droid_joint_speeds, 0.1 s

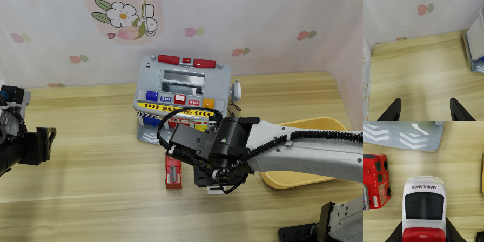R joints 61 90 62 -59 10 66, 164 -84 92, 19 -4 -98, -11 -99 2, 41. L joints 3 53 40 -32 13 13, 284 288 180, 71 -19 -68, -26 -96 0, 62. Camera -47 25 752, 48 -7 -88, -14 -99 0

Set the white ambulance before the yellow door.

[-0.05, 0.22, -0.12, 0.32, -0.01, -0.03, 1.00, 0.00, 0.00, 0.00, 0.00, 0.00, 0.00, 0.34]
